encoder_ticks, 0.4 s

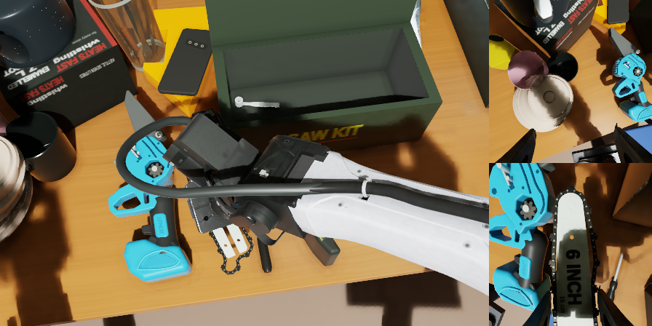R joints 59 104 79 -38 6 35, 240 70 118, 32 33 -89, 42 -89 -18, 45. L joints 26 76 94 -86 17 35, 253 373 295, 45 -10 -89, -21 -98 1, 74. Camera -1 -1 711, 45 4 -89, 3 -100 -4
2723,3234,2949,1610,2119,2446,45,2347,2913,3112,1067,2244,2449,74

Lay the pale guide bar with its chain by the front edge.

2730,3346,2977,1638,2192,2594,38,2347,2913,3112,1067,2244,2449,74
